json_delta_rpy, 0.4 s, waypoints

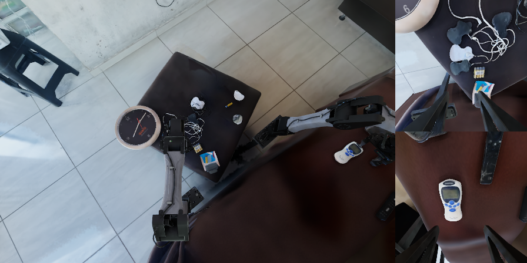R -347 -529 138, -18 -2 -98, -97 18 17, 81. L 212 140 133, 7 -10 -99, -17 -98 8, 54. Camera 61 166 963, 20 -16 -97, -63 -78 0

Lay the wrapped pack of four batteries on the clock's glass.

{"right": {"position": {"x": 106.2, "y": 4.5, "z": 80.0}, "rotation": {"roll": -14.8, "pitch": -2.0, "yaw": -10.5}}, "left": {"position": {"x": -15.4, "y": -67.1, "z": -60.0}, "rotation": {"roll": 5.6, "pitch": 3.0, "yaw": 1.5}}}
